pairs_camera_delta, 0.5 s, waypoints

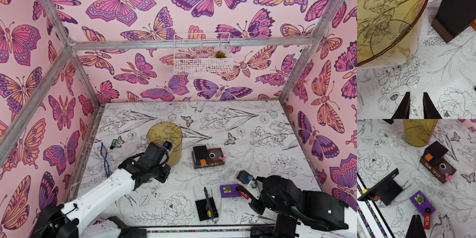R 224 247 686, -50 4 86, 58 -73 37, 0. L -62 209 819, 28 19 94, 86 37 -34, 18. Camera 887, -2 -64 -77

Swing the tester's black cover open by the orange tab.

R: position x=-37 y=-10 z=+43 rotation rx=+17.8 ry=-13.3 rz=-14.5 grip=+1 | L: position x=+0 y=+0 z=+0 grip=+1
